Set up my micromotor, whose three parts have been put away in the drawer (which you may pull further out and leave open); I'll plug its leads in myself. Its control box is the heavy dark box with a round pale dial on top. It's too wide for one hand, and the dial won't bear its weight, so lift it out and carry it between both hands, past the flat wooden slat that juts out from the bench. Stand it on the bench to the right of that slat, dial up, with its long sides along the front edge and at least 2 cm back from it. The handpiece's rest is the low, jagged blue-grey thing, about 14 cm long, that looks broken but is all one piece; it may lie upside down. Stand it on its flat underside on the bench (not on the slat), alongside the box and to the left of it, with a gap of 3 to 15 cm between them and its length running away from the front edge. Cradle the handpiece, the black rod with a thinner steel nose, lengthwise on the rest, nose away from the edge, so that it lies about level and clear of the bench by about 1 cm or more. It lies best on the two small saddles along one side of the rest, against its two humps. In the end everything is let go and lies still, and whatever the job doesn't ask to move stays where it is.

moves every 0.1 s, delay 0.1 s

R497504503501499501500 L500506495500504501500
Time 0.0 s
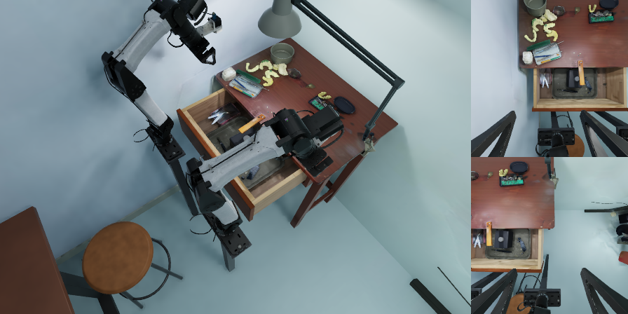C560 R555679352540586531559502419095 L473679463536590525557501418095

R495507507503499502500 L499513491500508503500
R490513512505497504495 L499523483501516505500
R486515518508496505495 L499527477503522506500
R483515522510496506494 L500529473504526506495
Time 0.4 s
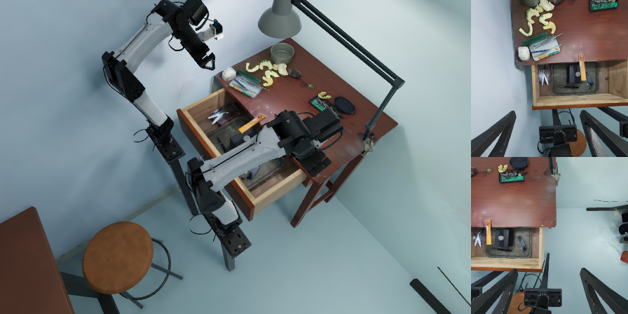C560 R554683354537587532560504420091 L472685461532592521551502414095

R483514523511496506500 L500528473504527505495
R483514524511496506495 L501529475504528505494
R483514524512496506500 L501530476504528505500
R483513525512496506495 L502530475504528505500
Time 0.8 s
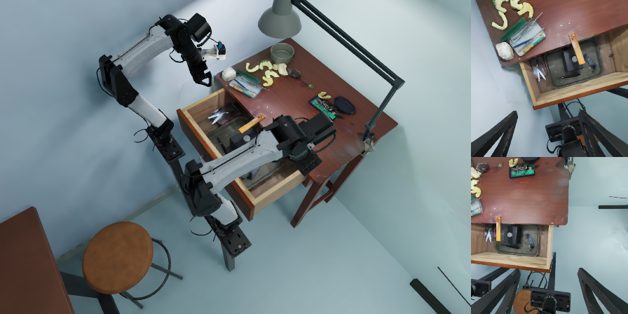C560 R549690359529587539562514423085 L472696452529595513527505404089

R483513525512496506500 L501530475504528506500
R483513525512495507495 L501530475504528506495
R483513525512495507500 L500531476504527506495
R483513525512496507495 L499531477504527506495
